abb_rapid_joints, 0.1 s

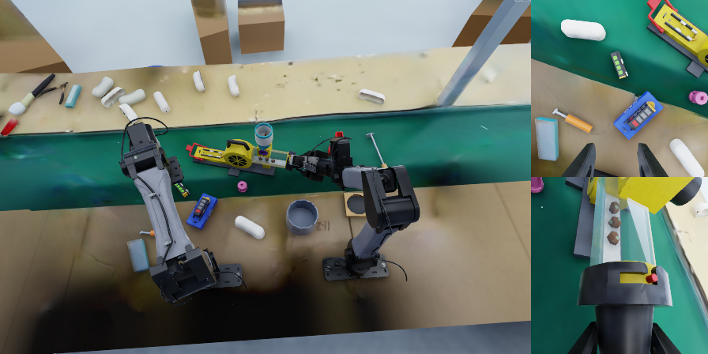R joints 5 94 37 13 -35 -67, 365 -96 56, 54 62 -57, 83 -26 50, 42. L joints 20 69 78 -77 1 1, 235 318 231, 35 12 -93, 33 -94 0, 36. Camera -193 49 982, 48 -1 -88, -6 -100 -2
T_ROB_R: MoveAbsJ [5.0,93.6,37.3,12.7,-34.9,-67.0], vmax, fine, tool0;
T_ROB_R: g_MoveTo 42.4;
T_ROB_L: MoveAbsJ [20.2,68.9,78.4,-76.9,1.0,0.7], vmax, fine, tool0;
T_ROB_L: g_MoveTo 36.0;

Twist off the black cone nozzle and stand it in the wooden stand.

T_ROB_R: MoveAbsJ [4.0,91.8,35.4,13.6,-33.8,-69.9], vmax, fine, tool0;
T_ROB_R: g_MoveTo 0.0;
T_ROB_L: g_MoveTo 36.3;
